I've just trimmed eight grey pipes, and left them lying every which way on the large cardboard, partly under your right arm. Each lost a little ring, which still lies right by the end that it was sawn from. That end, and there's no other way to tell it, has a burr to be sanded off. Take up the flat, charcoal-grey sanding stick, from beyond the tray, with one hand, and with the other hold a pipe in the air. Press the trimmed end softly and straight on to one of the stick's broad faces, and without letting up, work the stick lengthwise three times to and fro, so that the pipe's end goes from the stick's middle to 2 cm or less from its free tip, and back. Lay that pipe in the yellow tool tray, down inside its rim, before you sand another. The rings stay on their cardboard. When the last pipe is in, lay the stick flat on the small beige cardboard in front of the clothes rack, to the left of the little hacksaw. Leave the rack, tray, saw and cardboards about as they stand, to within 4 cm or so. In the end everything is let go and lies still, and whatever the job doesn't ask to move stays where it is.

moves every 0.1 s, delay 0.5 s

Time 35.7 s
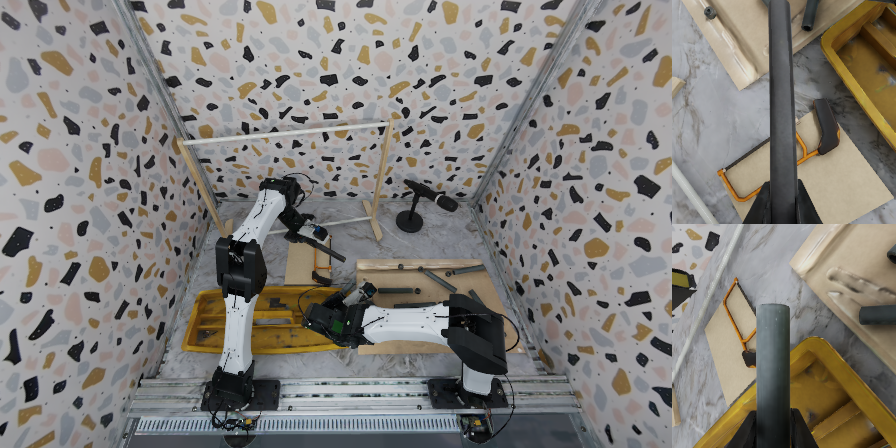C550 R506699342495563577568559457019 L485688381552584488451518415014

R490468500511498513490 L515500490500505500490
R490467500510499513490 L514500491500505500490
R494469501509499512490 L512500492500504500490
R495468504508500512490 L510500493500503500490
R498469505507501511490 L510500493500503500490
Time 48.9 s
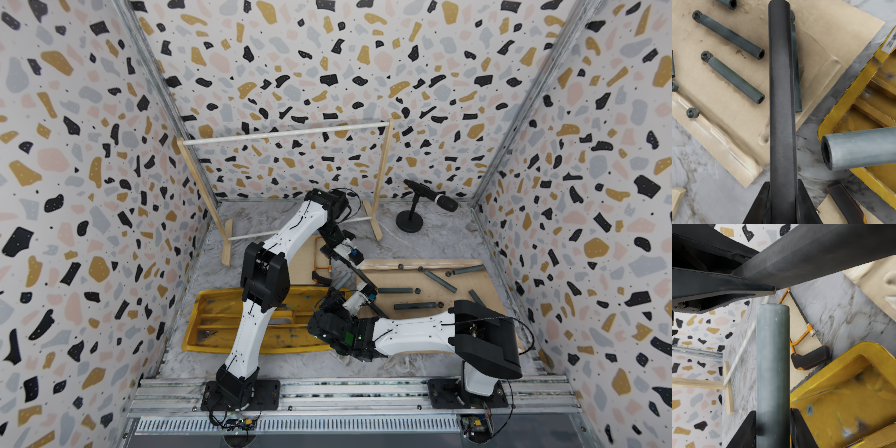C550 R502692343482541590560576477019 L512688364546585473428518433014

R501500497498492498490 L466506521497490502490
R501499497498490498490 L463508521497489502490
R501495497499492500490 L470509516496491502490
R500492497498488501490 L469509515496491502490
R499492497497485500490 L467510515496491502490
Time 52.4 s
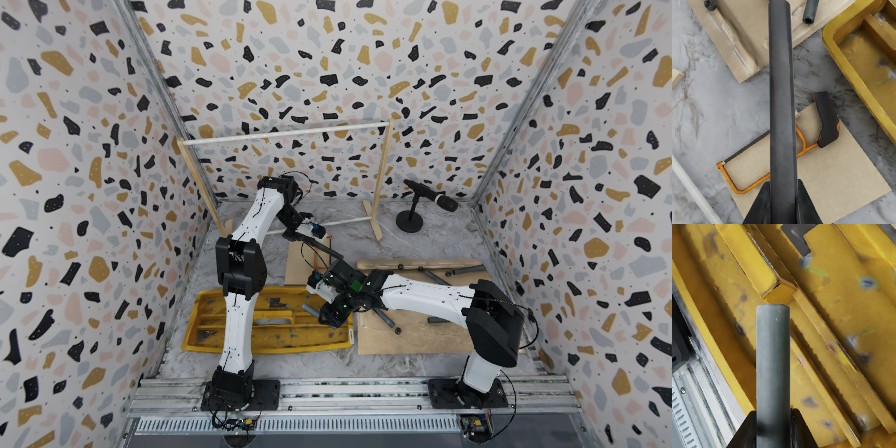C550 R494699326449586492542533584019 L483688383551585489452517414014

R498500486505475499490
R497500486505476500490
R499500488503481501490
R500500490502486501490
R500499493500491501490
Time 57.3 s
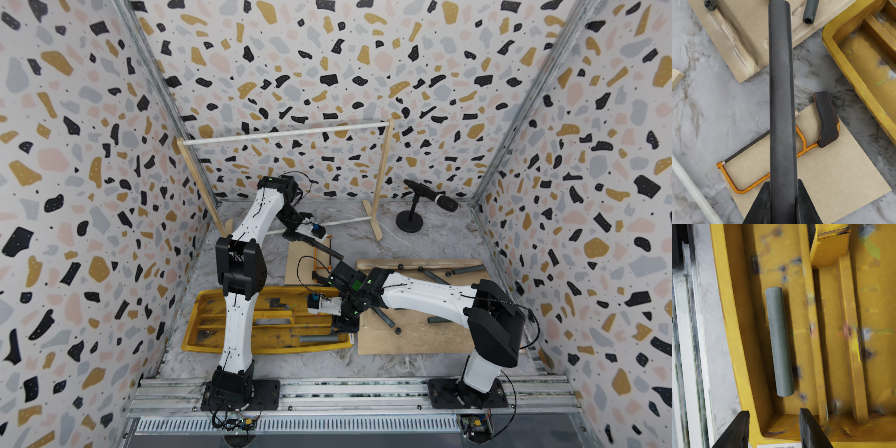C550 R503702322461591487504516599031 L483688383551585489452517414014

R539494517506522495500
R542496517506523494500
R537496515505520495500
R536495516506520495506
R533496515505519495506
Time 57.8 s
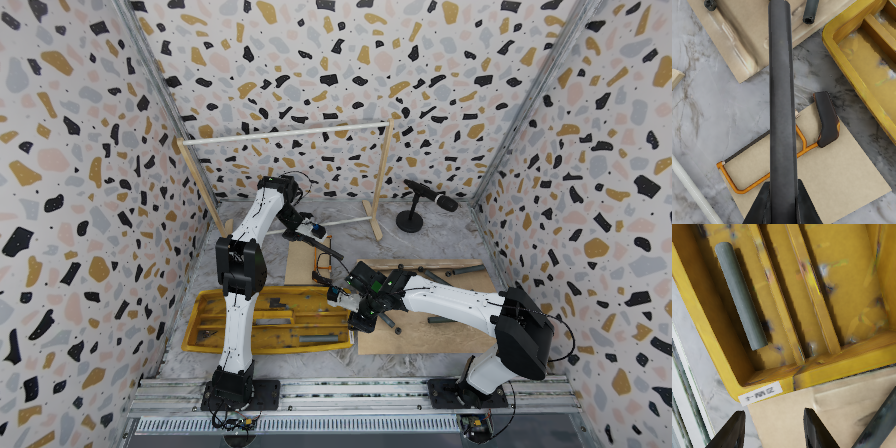C550 R517701325467594498527511596037 L483688383551585489452517414014

R534498513505518494500
R528497512504515495500
R524496510504513496500
R522496509504512496500
R521496508504511497500
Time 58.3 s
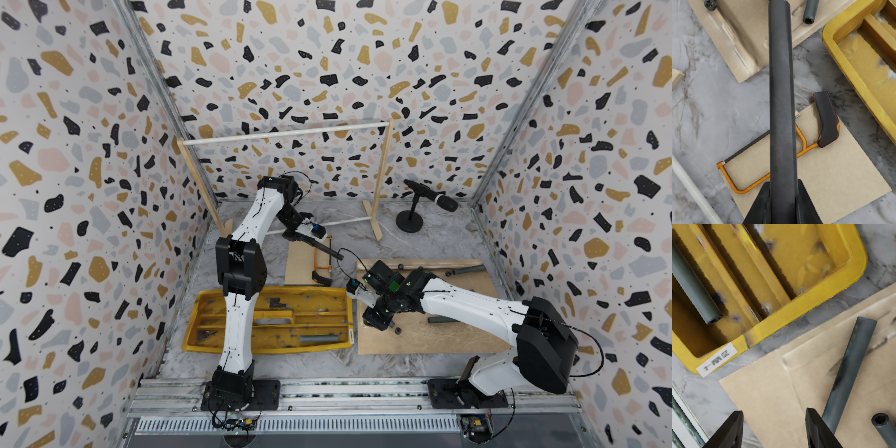C550 R530702329472596507547507588041 L483688383551585489452517414014

R519496508504511497500
R518496507504510497500
R515495507504509497500
R516495507504508497500
R516495507504508497500
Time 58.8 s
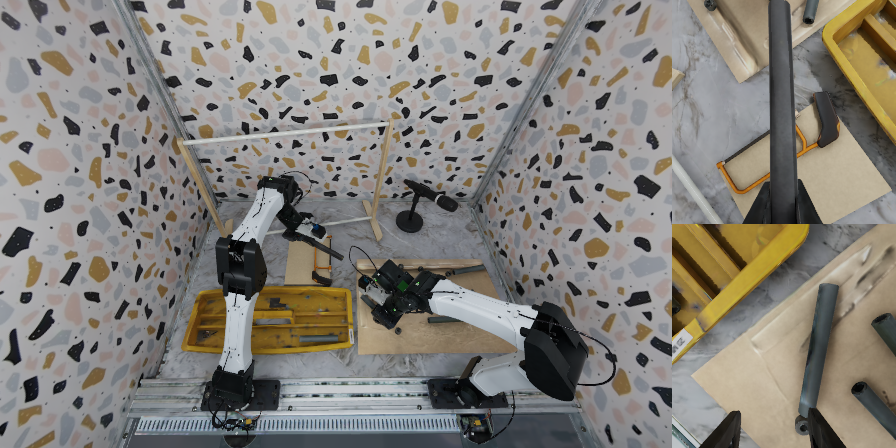C550 R538703331478597512559504581042 L483688383551585489452517414014

R515495507504508497500
R513494506504507498500
R510494505503506498500
R509494504503505498500
R508494504503505499500
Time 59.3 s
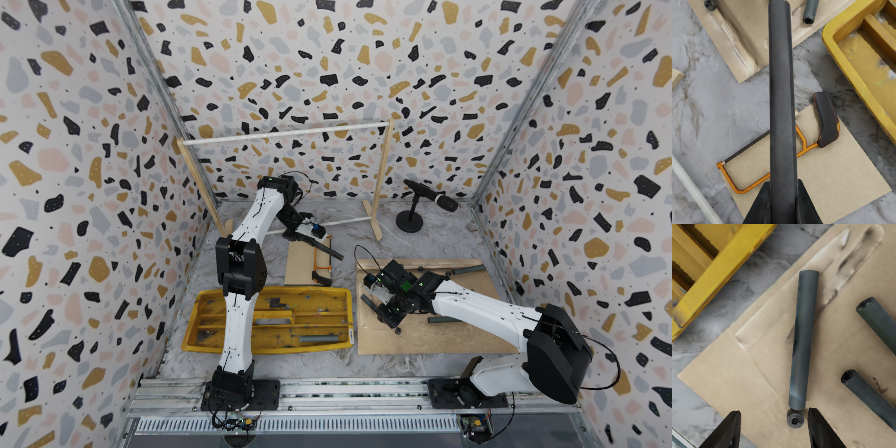C550 R541703332480597514564502577042 L483688383551585489452517414014

R508494505503504499500
R507494504503504499500
R505497502502502499500
R503499501
hold
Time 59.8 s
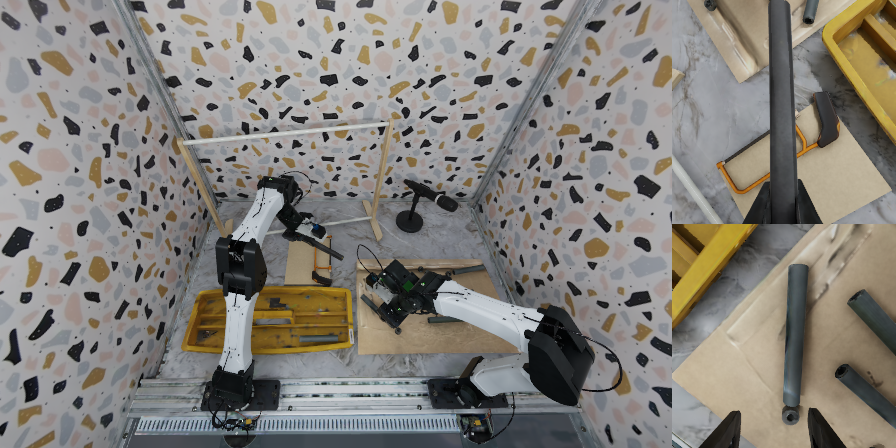C550 R543704332482597515566501575042 L483688383551585489452517414014

hold
hold
hold
R497505503
R495509506
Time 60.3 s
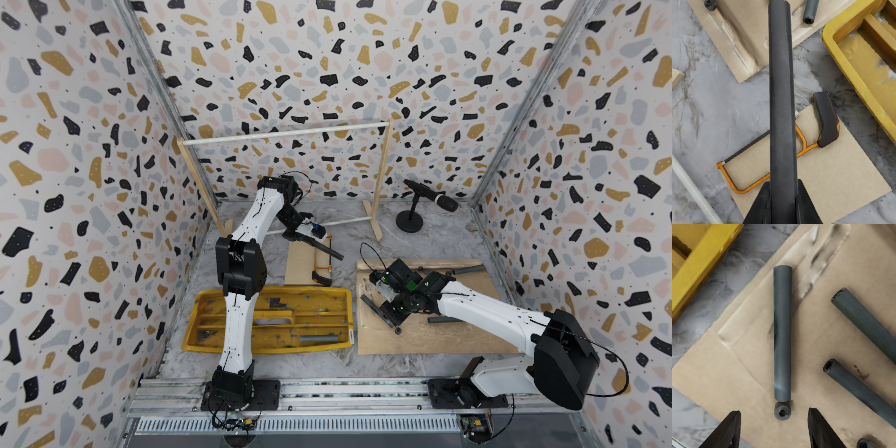C550 R544702333483597518568498573042 L483688383551585489452517414014

R489520514
R483530521
R484527519
R483528520
R482529521503499502500
R485533517502498502500
R489534511
R493525507502498502500
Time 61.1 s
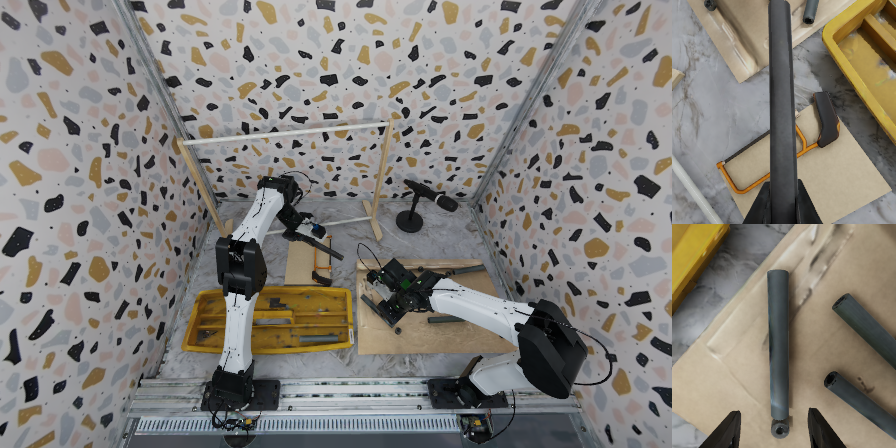C550 R543708336485597517569498572042 L483688383551585489452517414014

R492517507503498502500
R492510507503498502500
R494507506
R496506503
R497506502
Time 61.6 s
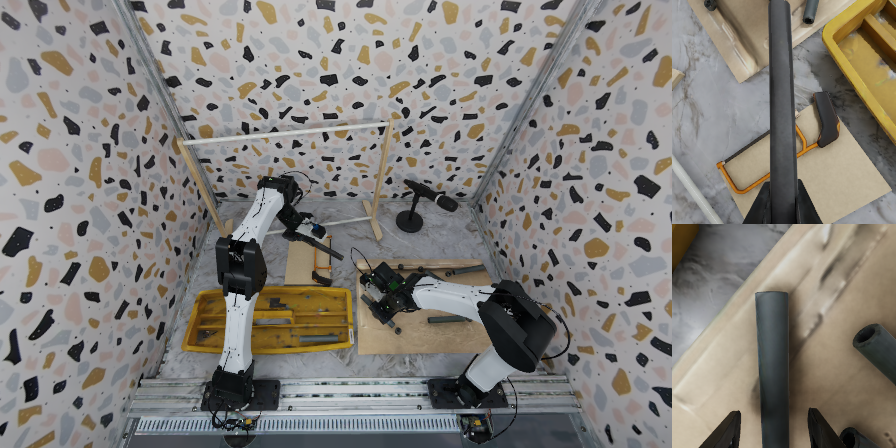C550 R540720340486598516569498572042 L483688383551585489452517414014

R498506501
R498505501
R498505501
R498505501
R498505501499499500460
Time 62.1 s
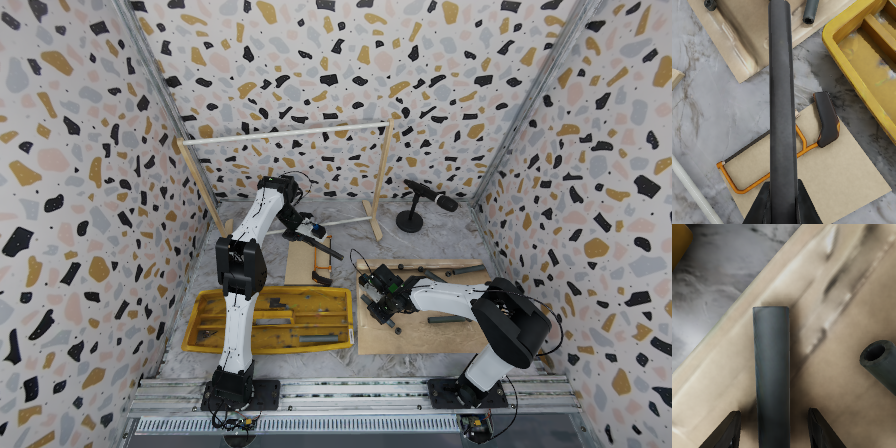C550 R539722342483597519569498572042 L483688383551585489452517414014

R498504501499499500460
R499504499499500500477
R501504497498500499482
R501504497498500499482
R501504497498500499482
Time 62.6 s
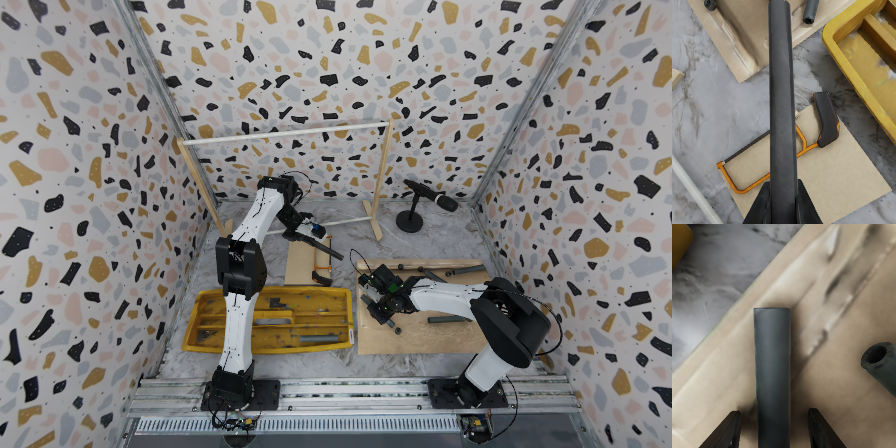C550 R538722342483597519569498573033 L483688383551585489452517414014

R501499497
R501493497
R501478497
R501464497
R500463498
R499452502499503504490
R500447504497506506490
R500455503496506506490
R500463506494510510490
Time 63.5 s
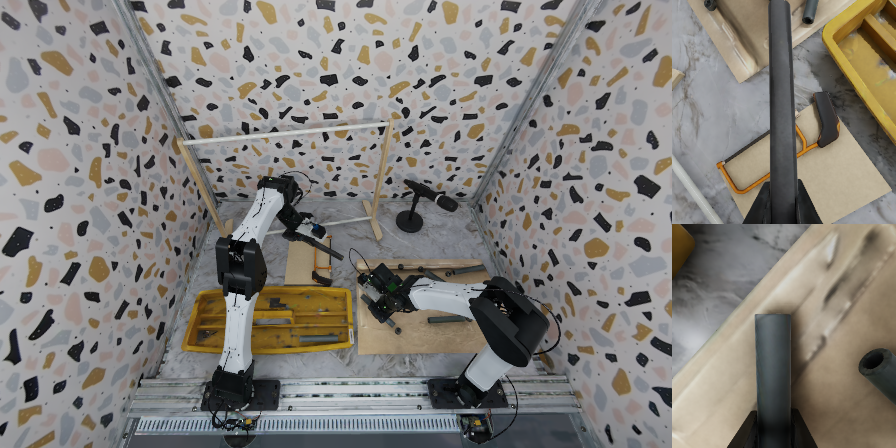C550 R538721342484597518568497573018 L483688383551585489452517414014

R500473505491514513490
R500475508489518517490
R496472512489520520490
R492472513490520522490
R490473513491520522490
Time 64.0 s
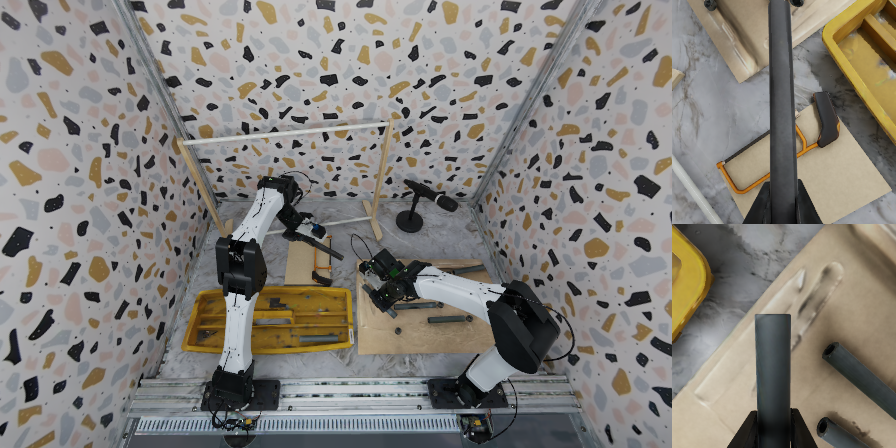C550 R538709346483597518571499570018 L483688383551585489452517414014

R490473514492520523490
R489472516494520524490
R488470519496520525490
R488469520498520526490
R489469519500520526490
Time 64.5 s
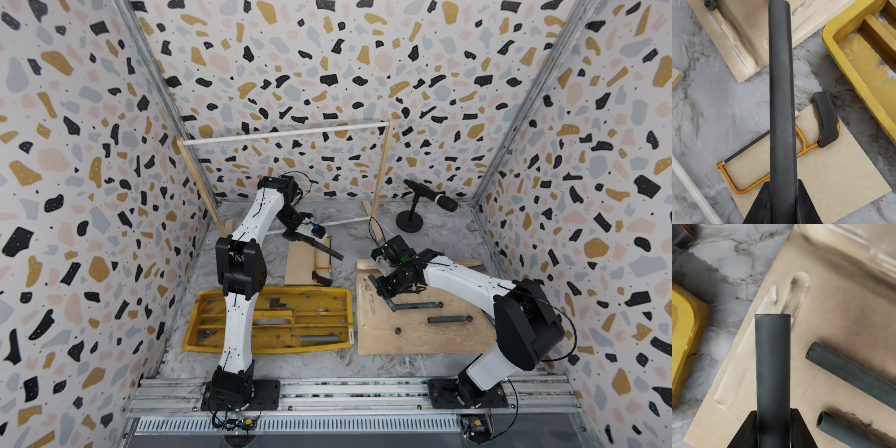C550 R541705350473596512583516554018 L483688383551585489452517414014

R491469517501520526490
R491466518503520526490
R490462521505520527490
R490461523507520527490
R491461524509520527490
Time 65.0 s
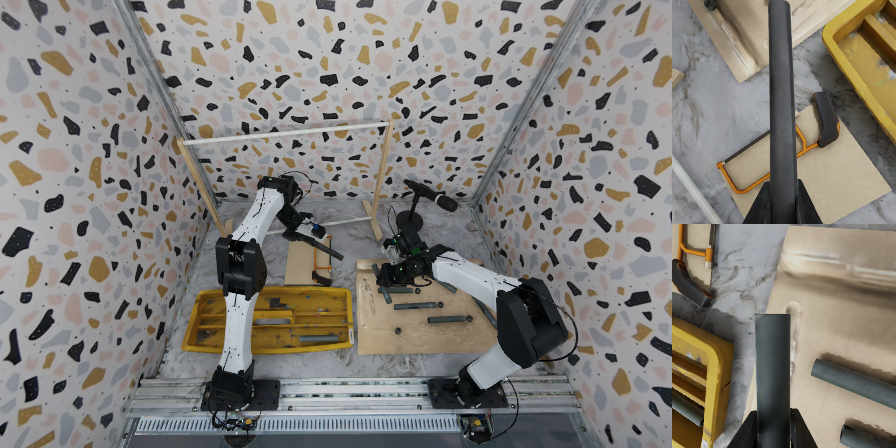C550 R540702356455588515587541527018 L483688383551585489452517414014

R492460525511520526490
R493458526513520526490
R493455528515520525490
R495453530517521524490
R496452531518522523490
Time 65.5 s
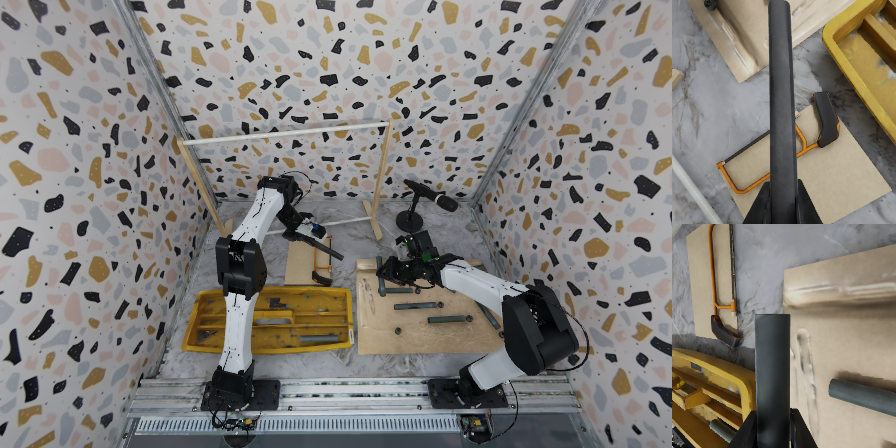C550 R540699362441576529580560504018 L483688383551585489452517414014

R497451530520522522490
R497451529521522522490 L504500498500501500490
R498452528522521521490 L508500496500502500490
R500455528522521520490 L519500490500505500490
R501459526521520518490 L528500486500508500490
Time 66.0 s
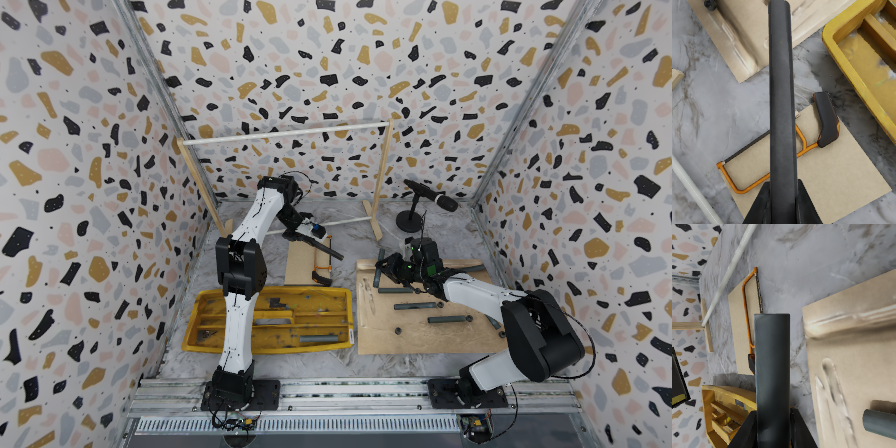C550 R539697368436559549564576491018 L483688383551585489452517414014

R501461520518516515490 L527500486500508500490
R499463513516513512490 L524500487500507500490
R497465507514510510490 L517500489500505500490
R496471503512508509490 L514500491500504500490
R496477501510506508490 L512500492500504500490
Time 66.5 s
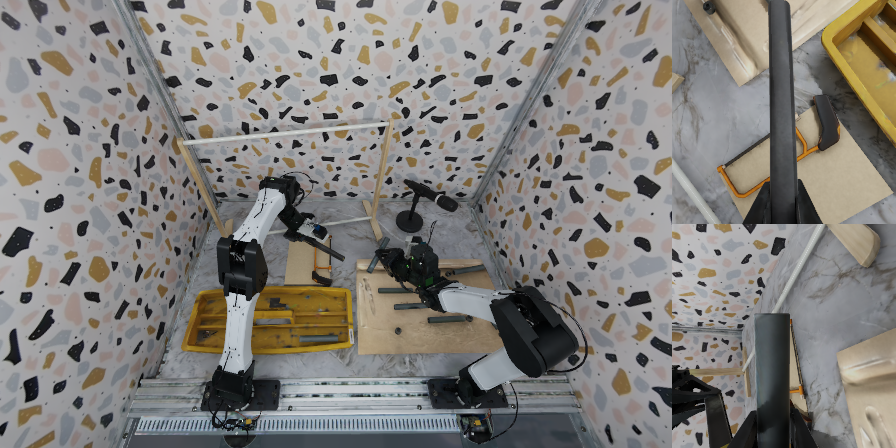C550 R538691377443538573548587492018 L485688382551585487450517415014

R498479501508506507490 L512500492500504500490
R498479501508504506490 L510500493500503500490
R496479499507503506490 L508500494
R495482496506502506490 L507500495500502500490
R493485494505502505490 L507500494
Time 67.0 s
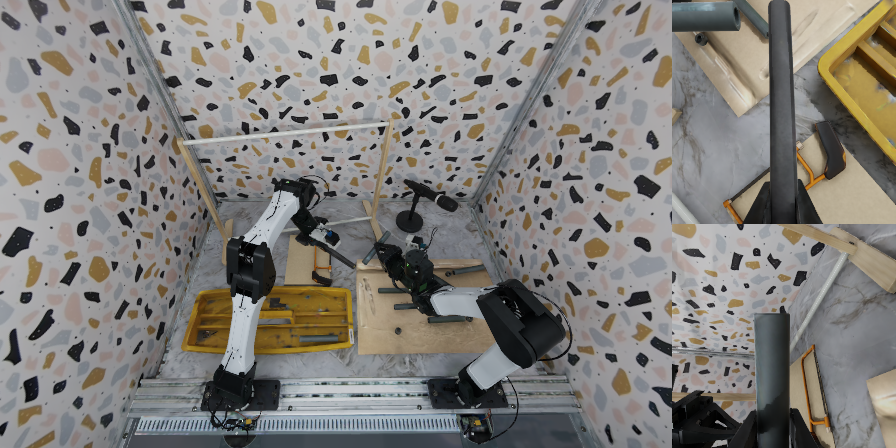C550 R536687380450525583541591497018 L493688378550585483443517420014

R493485494504501505490 L507500494500502500490
R496484497504501505490 L505500495
R498484499504501505490 L503500496
R499484500504501505490 L502500497
R499484499504501505490 L501500498
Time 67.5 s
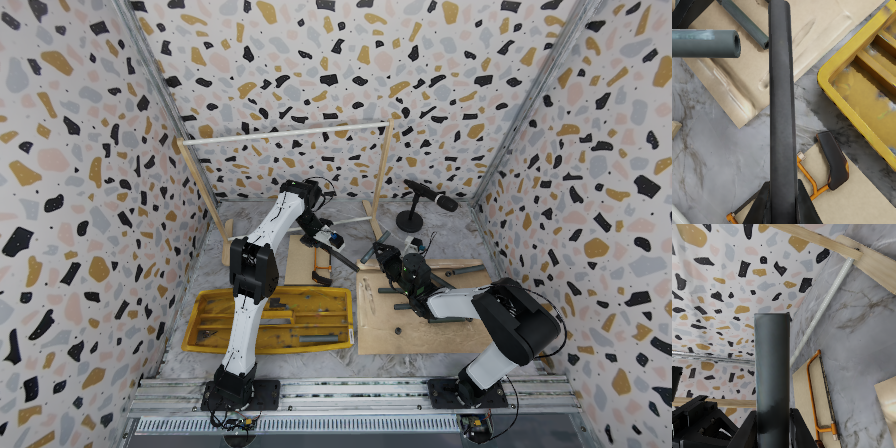C550 R535686380453521586539592499018 L497688376549585481440517422014

R499484499504501505490 L501500498
R498484499504501505490 L501500498
R498485499504500504490 L501500498
R499487499503500503490 L501499498
R500490500503500502490 L501498499
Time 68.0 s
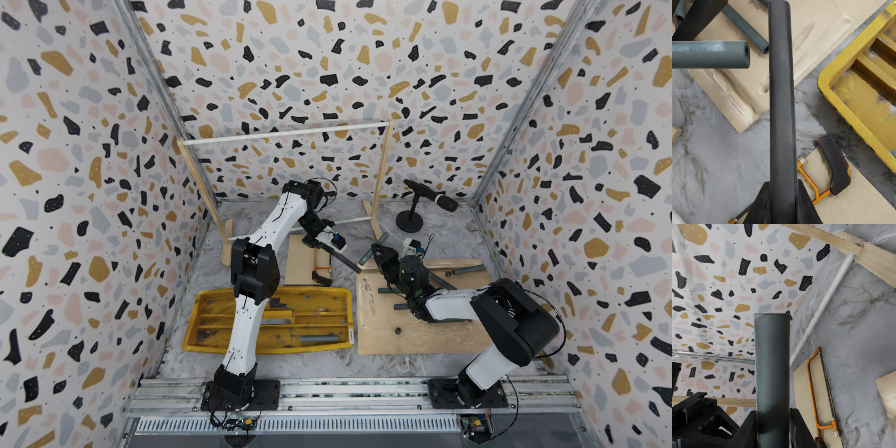C550 R534686379453520586539592499018 L498688375549585481439518423014

R500491500 L500497500
R500493500 L500496500
R500495499 L500496500
R500498500 L500496500
L499496500
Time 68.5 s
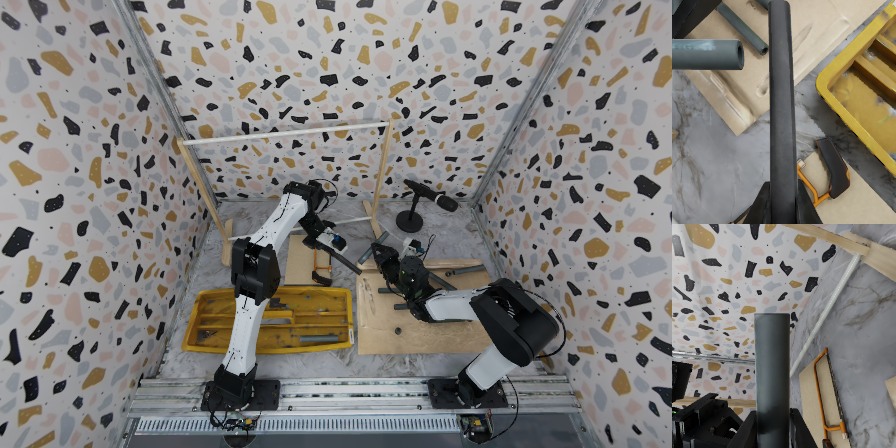C550 R534684379453517587536593501018 L499689374549585480439517423014

R500502500 L500496500
R500502500 L500496500
R500502500 L500497500
L500497500
hold
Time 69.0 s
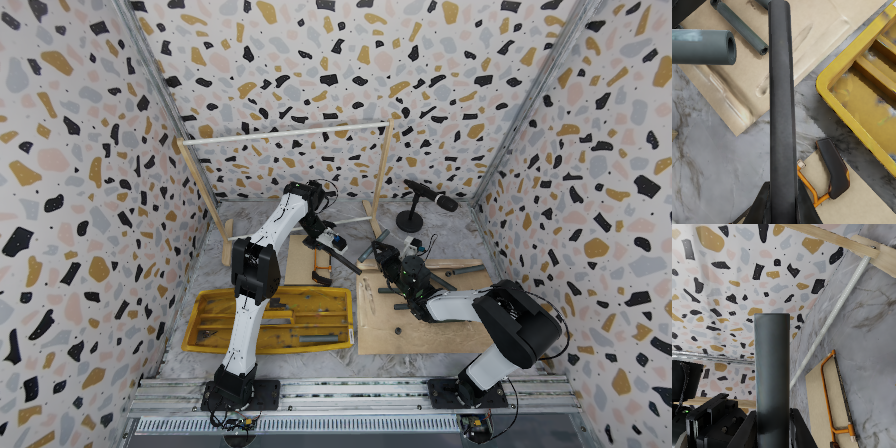C550 R534682379453515587535594503018 L499689374548585480439516423014

hold
hold
hold
R498503498 L506500496500502500490
R496503496 L513500491500505500490
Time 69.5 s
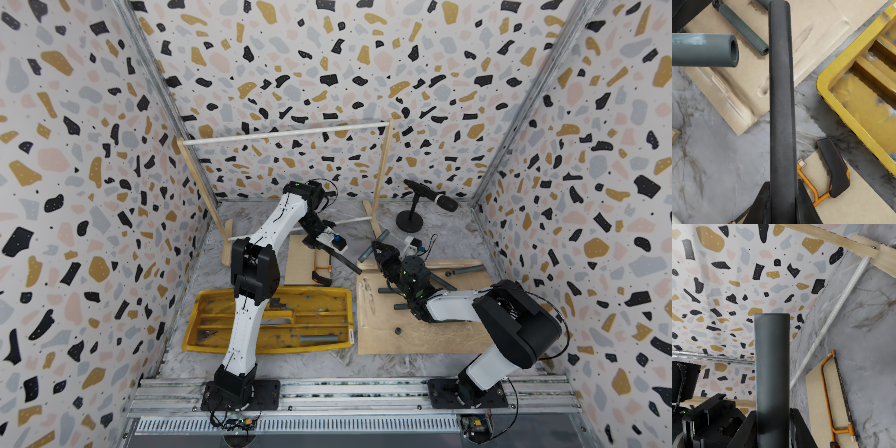C550 R534682379453515587535594503018 L499688374549585481439517423014

R493504492 L522500484500507500490
R491505490 L528500479500509500490
R490505490 L525500481500509500490
R491504490 L520500484500507500490
R493503492 L510500492500504500490
R492505491 L505500498
R492505493 L497500507501499499490
R493505495 L492500512501497498490
